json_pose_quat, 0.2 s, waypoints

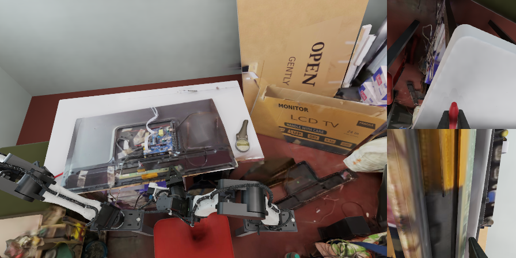R 188 87 79, 94 25 -23, 23 5 97, 36. L 170 629 29, 13 -25 -96, 86 50 -1, 8. Camera -107 -21 985, 48 2 -88, 1 -100 -2
{"right": {"position": [0.188, 0.087, 0.079], "rotation": [0.375, 0.481, 0.621, 0.492], "gripper": 0.036}, "left": {"position": [0.170, 0.629, 0.029], "rotation": [0.121, 0.493, 0.859, -0.076], "gripper": 0.008}}

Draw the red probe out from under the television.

{"right": {"gripper": 0.000}, "left": {"position": [0.176, 0.647, 0.026], "rotation": [0.129, 0.391, 0.909, -0.060], "gripper": 0.000}}
